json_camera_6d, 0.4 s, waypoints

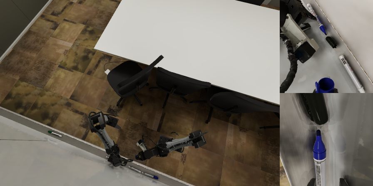R -218 563 1142, -17 71 68, -35 60 -72, 29. L -18 506 1068, -75 49 45, 58 15 80, 16. Camera 1305, 0 -35 -94
{"right": {"position": [-0.218, 0.563, 1.142], "rotation": [0.922, 0.359, -0.144, -0.347, 0.602, -0.720], "gripper": 0.029}, "left": {"position": [-0.018, 0.506, 1.068], "rotation": [-0.324, -0.860, 0.393, 0.582, 0.146, 0.800], "gripper": 0.016}}

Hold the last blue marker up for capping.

{"right": {"position": [-0.222, 0.566, 1.163], "rotation": [0.918, 0.375, -0.127, -0.350, 0.619, -0.703], "gripper": 0.028}, "left": {"position": [-0.018, 0.506, 1.068], "rotation": [-0.324, -0.860, 0.393, 0.582, 0.146, 0.800], "gripper": 0.000}}
